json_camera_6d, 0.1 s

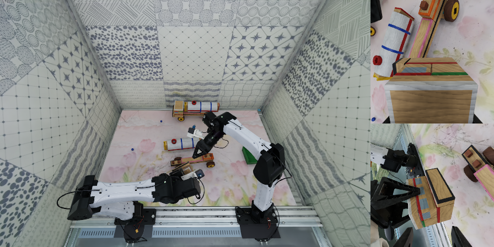R 54 157 750, -65 72 24, 32 -2 95, 42. L -7 261 733, 22 -2 98, 47 88 -8, 63. Camera 894, 0 -63 -78
{"right": {"position": [0.054, 0.157, 0.750], "rotation": [-0.693, -0.688, 0.215, 0.319, -0.024, 0.948], "gripper": 0.042}, "left": {"position": [-0.007, 0.261, 0.733], "rotation": [0.856, -0.476, -0.200, 0.469, 0.879, -0.084], "gripper": 0.063}}

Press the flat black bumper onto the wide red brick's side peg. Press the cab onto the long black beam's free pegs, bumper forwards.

{"right": {"position": [0.061, 0.144, 0.783], "rotation": [-0.666, -0.689, 0.284, 0.414, -0.025, 0.910], "gripper": 0.042}, "left": {"position": [-0.016, 0.249, 0.739], "rotation": [0.796, -0.597, -0.100, 0.583, 0.801, -0.137], "gripper": 0.022}}
